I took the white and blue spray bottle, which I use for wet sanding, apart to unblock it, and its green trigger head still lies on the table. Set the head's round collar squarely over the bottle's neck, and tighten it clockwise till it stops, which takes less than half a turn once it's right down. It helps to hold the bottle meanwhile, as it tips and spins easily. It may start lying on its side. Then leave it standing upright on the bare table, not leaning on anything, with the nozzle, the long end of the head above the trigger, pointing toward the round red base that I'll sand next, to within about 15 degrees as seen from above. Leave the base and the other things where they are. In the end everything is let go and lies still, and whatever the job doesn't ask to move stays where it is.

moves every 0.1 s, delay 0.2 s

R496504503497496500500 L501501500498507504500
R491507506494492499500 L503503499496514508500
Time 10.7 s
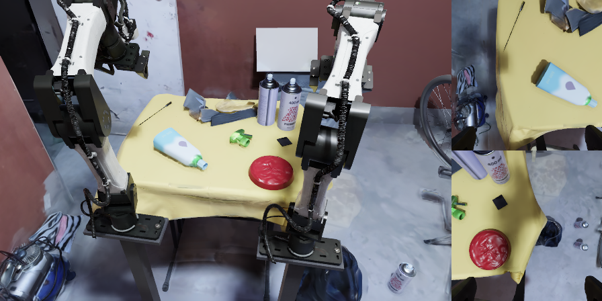C541 R570606430509588546598500481094 L434606453507588547598502481094

R487511509492489499500 L505505499495520511500
R483511510491486498500 L508506496494524513500
R481510509493485498500 L510506494495526514500
R479509509493484497500 L511507493495526514500
R477511510494484497500 L511510492495527513500
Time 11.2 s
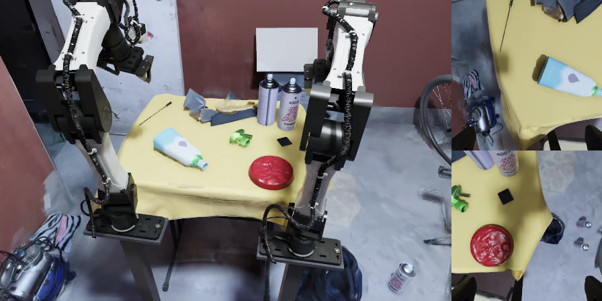C541 R566611435504591540600499491094 L437609454508590542593508464094

R477514512494484497500 L511513492494527513500
R477516513494484497500 L512517492493527513500
R477518515494484497500 L514522491491527513500
R475521519495484497500 L515525491491527513500
R474523521495484497500 L514525491492527512500
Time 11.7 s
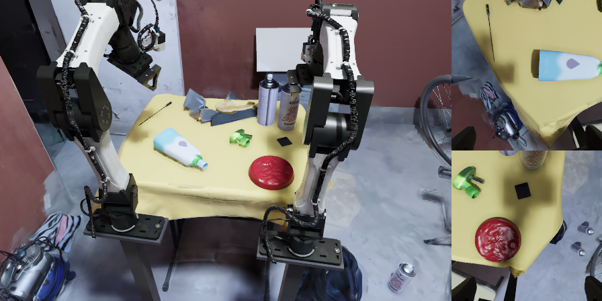C541 R557617440498594533599498511094 L443612454509592537574519436094

R473524521495485497500 L514524491493527512500
R473525521495485497500 L514522494494527511500
R473526521495485497500 L516522496495528511500
R474525521496485497500 L516523498496528511500
R474525522496486497500 L516523499496528510500
